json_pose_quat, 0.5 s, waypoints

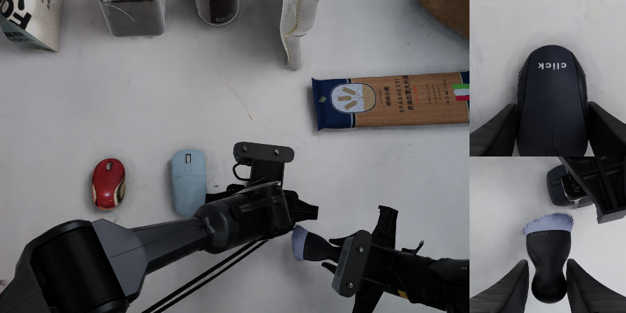R 168 -152 74, 30 57 -76, 95 -28 17, 28. L 253 -43 23, 27 -1 -96, -9 -100 -1, 53. Camera 20 -10 987, 31 1 -95, 3 -100 0
{"right": {"position": [0.168, -0.152, 0.074], "rotation": [0.138, -0.734, -0.585, -0.317], "gripper": 0.028}, "left": {"position": [0.253, -0.043, 0.023], "rotation": [0.000, -0.990, 0.045, -0.137], "gripper": 0.053}}

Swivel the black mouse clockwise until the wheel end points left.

{"right": {"position": [0.168, -0.152, 0.073], "rotation": [0.136, -0.734, -0.587, -0.314], "gripper": 0.000}, "left": {"position": [0.253, -0.033, 0.024], "rotation": [-0.058, -0.869, 0.477, -0.117], "gripper": 0.043}}
